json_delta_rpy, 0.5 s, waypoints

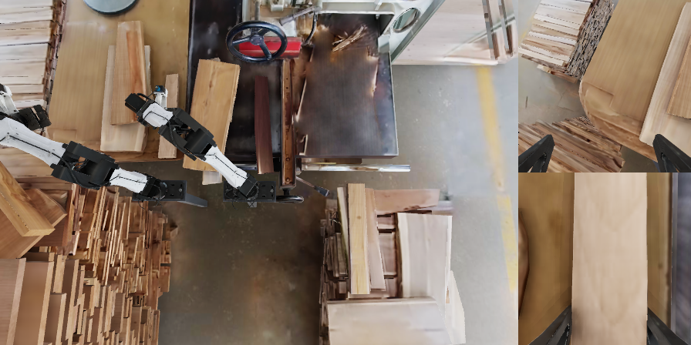R 319 165 7, 41 0 -91, 0 -100 0, 64. L 202 526 260, 47 34 -82, 39 -91 -15, 95. Camera -112 -217 1087, 17 0 -98, 1 -100 0

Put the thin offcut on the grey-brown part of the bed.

{"right": {"position": {"x": -4.6, "y": -9.9, "z": 64.9}, "rotation": {"roll": -0.7, "pitch": 0.6, "yaw": 0.3}, "grip": 0.24}, "left": {"position": {"x": 0.1, "y": -0.1, "z": 0.0}, "rotation": {"roll": 0.0, "pitch": -0.1, "yaw": 0.0}}}
